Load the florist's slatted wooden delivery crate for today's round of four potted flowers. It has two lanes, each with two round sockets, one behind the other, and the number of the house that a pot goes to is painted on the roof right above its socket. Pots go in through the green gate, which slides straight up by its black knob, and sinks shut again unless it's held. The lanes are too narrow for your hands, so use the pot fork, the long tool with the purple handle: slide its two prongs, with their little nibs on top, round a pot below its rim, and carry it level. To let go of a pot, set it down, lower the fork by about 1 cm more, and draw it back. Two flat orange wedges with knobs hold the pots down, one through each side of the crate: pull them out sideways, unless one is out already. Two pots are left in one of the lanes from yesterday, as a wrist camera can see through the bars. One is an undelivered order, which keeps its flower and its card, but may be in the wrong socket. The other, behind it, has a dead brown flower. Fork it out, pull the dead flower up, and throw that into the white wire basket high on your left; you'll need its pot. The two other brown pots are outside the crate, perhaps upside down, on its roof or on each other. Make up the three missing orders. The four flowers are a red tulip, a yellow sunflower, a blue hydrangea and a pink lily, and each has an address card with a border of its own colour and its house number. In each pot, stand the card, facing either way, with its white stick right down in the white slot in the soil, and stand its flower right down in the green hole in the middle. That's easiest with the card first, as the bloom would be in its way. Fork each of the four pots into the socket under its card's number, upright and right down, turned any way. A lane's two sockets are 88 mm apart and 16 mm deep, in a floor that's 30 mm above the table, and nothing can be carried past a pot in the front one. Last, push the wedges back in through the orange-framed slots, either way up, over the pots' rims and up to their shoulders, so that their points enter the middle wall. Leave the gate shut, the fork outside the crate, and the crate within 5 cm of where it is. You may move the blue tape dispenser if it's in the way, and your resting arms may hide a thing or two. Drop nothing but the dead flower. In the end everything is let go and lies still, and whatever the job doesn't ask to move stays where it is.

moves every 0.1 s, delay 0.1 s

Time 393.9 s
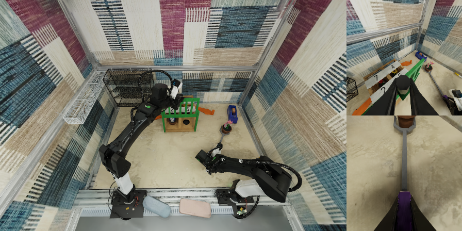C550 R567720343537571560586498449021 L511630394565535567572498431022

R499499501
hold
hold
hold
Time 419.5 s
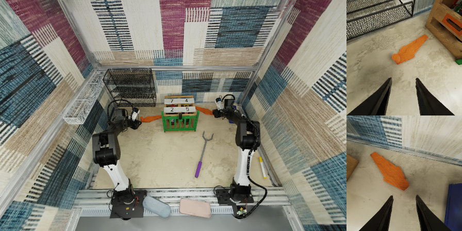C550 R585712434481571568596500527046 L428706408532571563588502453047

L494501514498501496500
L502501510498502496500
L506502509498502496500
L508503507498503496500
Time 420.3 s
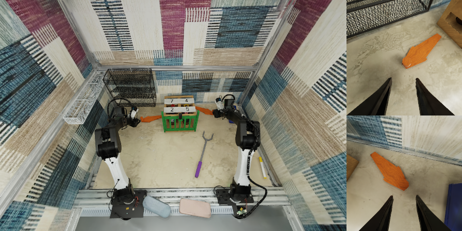C550 R585712434481571568596500527046 L424712414531572562589501454047

L510498508500502496500
L510496506500502496500
L510495503500502497500
L510493503500502497500
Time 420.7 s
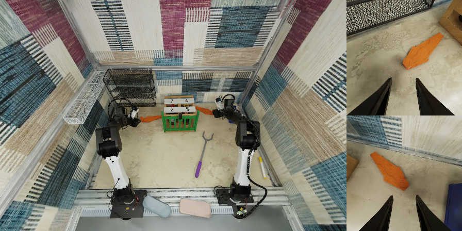C550 R585712434481571568596500527046 L424713415531573561589501454047

L510493503500502497500
L510493504500502497500
L508494502500502497500
L506498499499501497500
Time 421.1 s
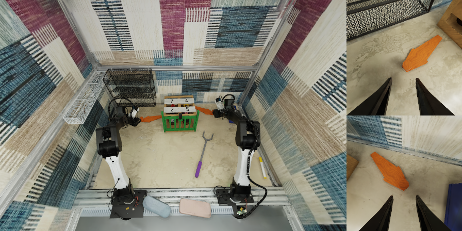C550 R585712434481571568596500527046 L426711417532571562588502453047

L504502497498500497500
L502502497
L501502498
hold
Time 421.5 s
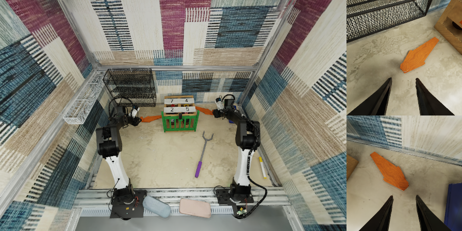C550 R585712434481571568596500527046 L427711416534571561588499452047

hold
hold
R497506504 L502506505
R493512509500499500500 L505512511500501500500
R492516512 L507515515
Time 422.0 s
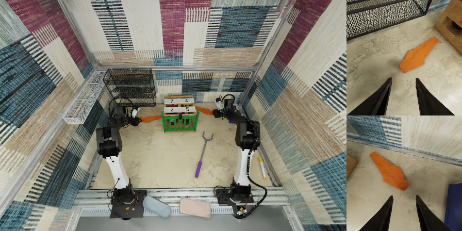C550 R585713435481572567596500527046 L427713417535572560588497452047

R493516513 L507513517501502501500
R493511512 L505507516503501501500
R494504512 L502502516504501502500
R496499510503500500500 L500498512504500502500
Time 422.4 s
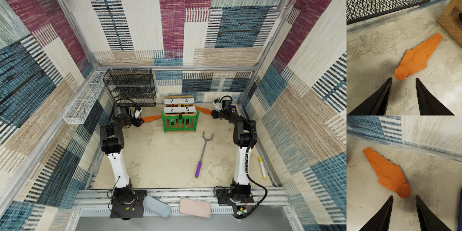C550 R584720437481573565596500527046 L430719420537573557587495451047

R497498510503500500500 L500498512504500502500
R496499509 L500498511503500502500
R495501509 L501500512503500502500
R495503509 L501502511503499502500
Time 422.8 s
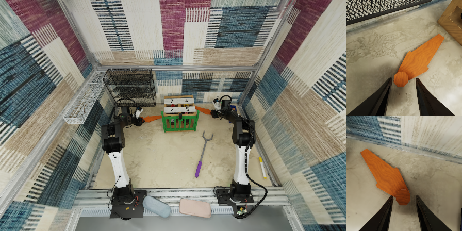C550 R583720439481573566596500527046 L431720422537573558586496450047

R495503509 L501503510503499501500
R496501507 L499501509503499502500
R497499504 L497499508503499502500
R497497503 L496496508503499502500
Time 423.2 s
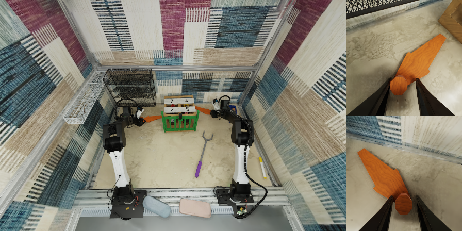C550 R583722441481573566596499528046 L432723422538573557586495450047

R497497503 L496494508503499502500
R497497503 L496494507503499502500
R497497503 L496496506503499502500
R497497503 L497498504502499502500
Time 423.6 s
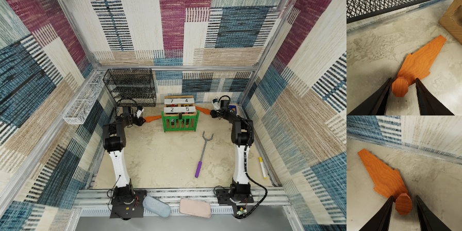C550 R583722441481572566596499528046 L432721423538572558586496450047

R498498502 L497498504
L498499502
L499499502
hold
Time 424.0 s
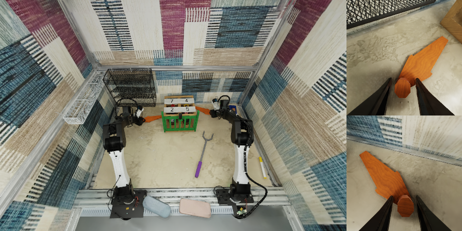C550 R582721442481571567596500528046 L432721424536572559587498450047

hold
hold
hold
hold
R501501500500500500460 L500500499500500500460
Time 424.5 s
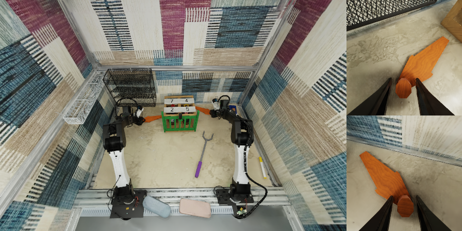C550 R582721442481571567596500527046 L432721424536572560587498450047

R501501500500500500460 L500500499500500500460
R501501500500500500475 L500500499500500500474
R501500500500499500480 L500501499500500500479
R500500500500499500480 L500500499500500500479
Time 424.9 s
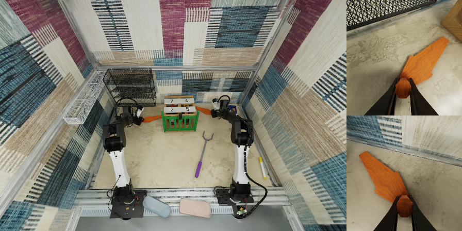C550 R582721442481571567596500527022 L432721424536572560587498450021

R500500499500499500479 L500500499500500500479
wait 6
R500487496499496500490 L500490492497504499490
R501473494499493500490 L500480485494508499490
R505467488499488500490 L500466486495513499490
R512461484500485500490 L500452489498518499490
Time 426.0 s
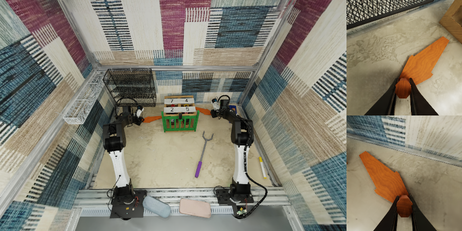C550 R581720440477573564594501534022 L432720423538575555585496447022

R513461486502487500490 L499452494501516498490
R514456485503485500490 L505457496503514499490
R510453484505482500490 L513467495502513499490
R505455480504479501490 L520477495501511498490
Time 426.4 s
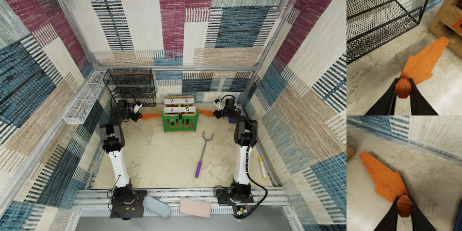C550 R586717436468574559589502546022 L430708424543574552578499438022

R504459476503478501490 L523480498501509498490
R497459477504478501490 L520487497500507497490
R491459479504479501490 L514490496500505497490
R487460483504482501490 L507490497500503498490
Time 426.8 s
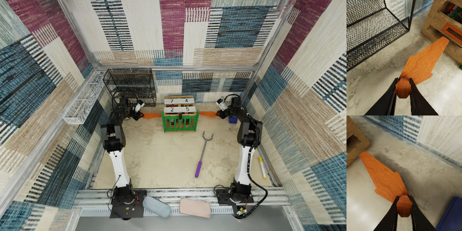C550 R588713430457574552579502562022 L435706424546573550574499433022

R485463487504487501490 L504490498501503498490
R486470489503491501490 L503490498501502498490
R486475490502493501490 L502490498501502498490
R487475492502495501490 L502490499501502498490
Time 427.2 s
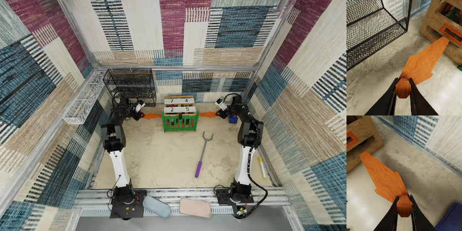C550 R586710429452573549572501569022 L436706423547573549574498433022

R486475493503496502490 L502490500
R484474495503497502490 L502492500
R486474495503497502490 L501495500
R489475495502498502490 L500497499
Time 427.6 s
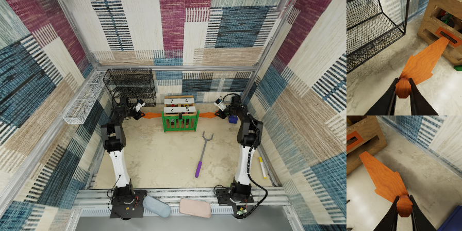C550 R583710428451573547570501571022 L437704423549572549573497431022

R493477495 L500497500
R495477495 L500497500
R495477495 L500497500
R495477495 L499497500
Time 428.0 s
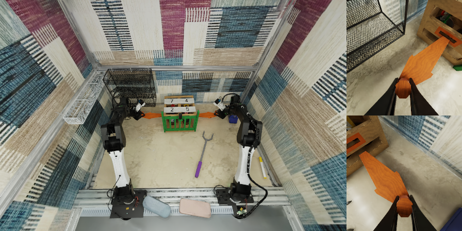C550 R583709428450573547570501571022 L437704423549572549573497431022

R495479496 L499497500
R496485497 L500497500
R497495497 L500498500
R499503498 L500498500
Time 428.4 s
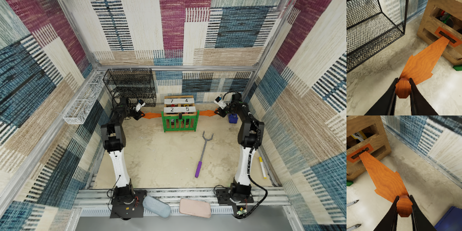C550 R582702427449571549569500572022 L437704423549572549573497431022

R500505499
R501505500
R501505500
R501504500
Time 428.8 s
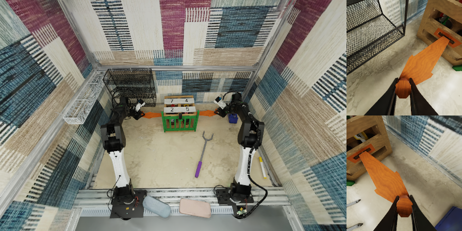C550 R581703427449571548569501572022 L437703423549572549573498431022

R501504500
R501504500
R501504500
R501504500
R501504500 L499502500
R500505501 L499503501
R500506501 L499504503
R500506501 L500503503
R501506501 L499503502
R501505501 L499503502
R501505501 L499503502
R501505501 L500503502
R501504501 L499503503
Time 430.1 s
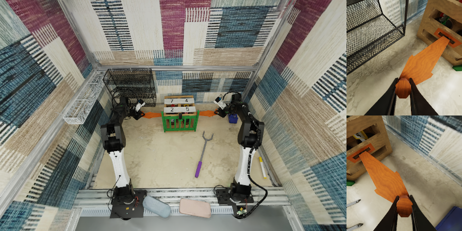C550 R581703427449571548569501572022 L437703423549572549573498431022

R500504501 L499503502
R500503501 L499503502
R500504500 L500504502
R500504500 L500504502
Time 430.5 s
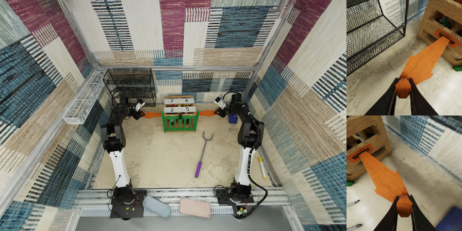C550 R582703427449571549569501572022 L437702424549572550573498431022

R500503500 L500505501
L499506500
L500507499
L500505499
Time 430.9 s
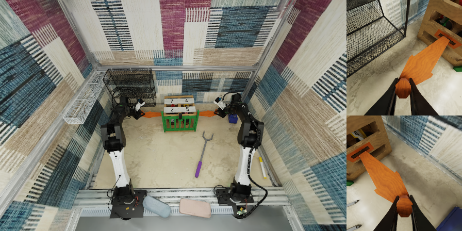C550 R582704427449571548569501572022 L437703424549572550573498431022

L500503499
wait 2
R498498500 L506501499500501500490
R495498500 L511501499500502500490
R493498500500499500490 L510501499
R491498499500498499490 L509501499
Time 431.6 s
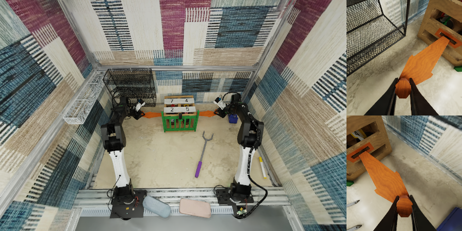C550 R581704427449571548569501572022 L437703424549572550572498431022

R493498499 L507502499
R495498500 L504502498
R498497500 L505502500499501500490
R499498500 L508502502500502500490
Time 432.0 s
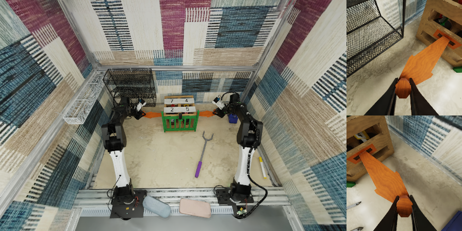C550 R579704427448571547568501573022 L439703424549572549572499430022

R499498500 L509502502
R497498501501499499490 L508500502
R494498502 L506498501
R492498503501498499490 L504498501
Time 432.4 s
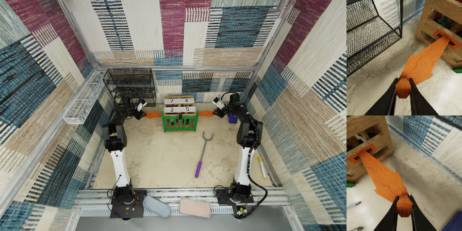C550 R578704427448571547568501573022 L440704424550572549571498430022

R493498503 L503499501
R496497503 L502499501
R500497503 L502499501
R501497502 L502498501
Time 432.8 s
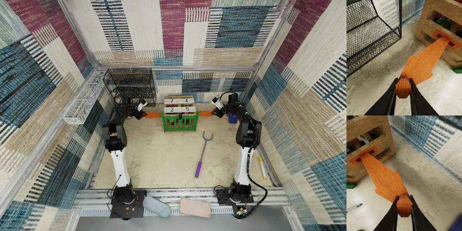C550 R576704427447571546567501574022 L440704425550572549571498429022

R501497502 L502499501
R501497502
R501497502
R500498501
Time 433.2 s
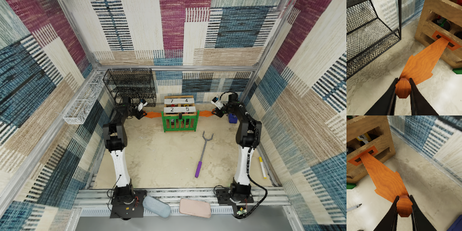C550 R577704428448571547567501574022 L441703425550571549571499429022

hold
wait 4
R492499498500502500490
R484500497499505500490
R476500495499505500490 L508500498499498500490
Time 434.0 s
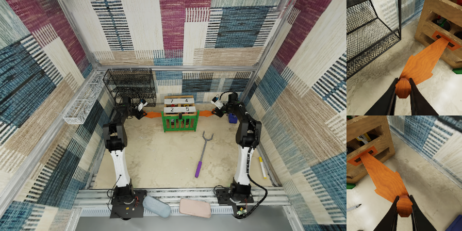C550 R575704428448571547568501573022 L441704425550571549571499429022

R471498494499505499490 L517500497498495500490
R469497494499503499490 L526500496498495500490
R470498495 L530499496499496501490
R473500496499503500490 L530499496499497502490
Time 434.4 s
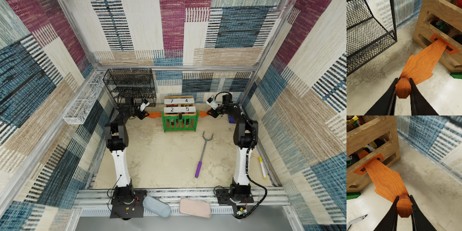C550 R564705427447571547568503573022 L448705425551571548572496431022

R474502495499503500490 L530501496499498502490
R476499497500502501490 L528499497500497501490
R477495498 L527496498500497500490
R476493498501500502490 L524495498501498500490
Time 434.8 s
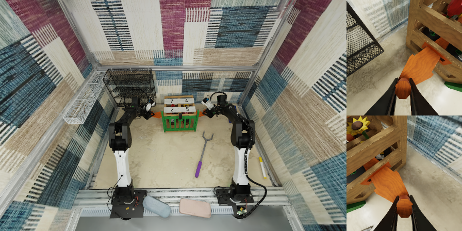C550 R557705427447570547569504573022 L458705425551571548572495431022

R475492500502499503490 L522495498
R475491500502499503490 L516495499
R474493499502498502490 L517493500502500500490
R473494498502497502490 L518492501503500499490
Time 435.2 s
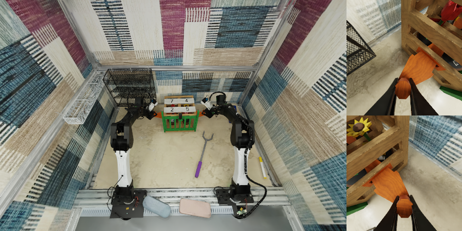C550 R557705427447571546569505572022 L461705425552571547572494431022

R473495497502497502490 L521491501503501499490
R473496496501497502490 L523490502504501498490
R475496496501497502490 L524489502504502498490
R482496497501498502490 L525491500503502498490
